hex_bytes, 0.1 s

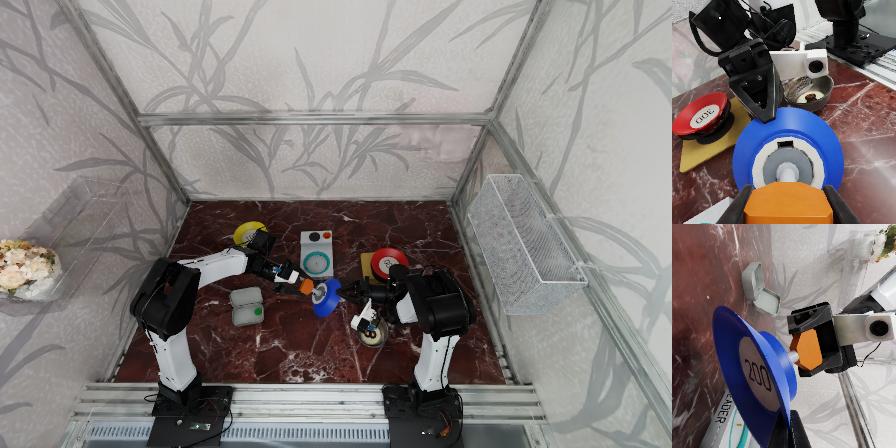R 5 802 381, -99 8 10, -8 -100 2, 3. L -97 791 393, 90 33 -28, -37 27 -89, 44. Camera 905, -1 78 63, 100 1 0

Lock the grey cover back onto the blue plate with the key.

800800800800800800FFF7F87DC7EC8367DC7A8FFF
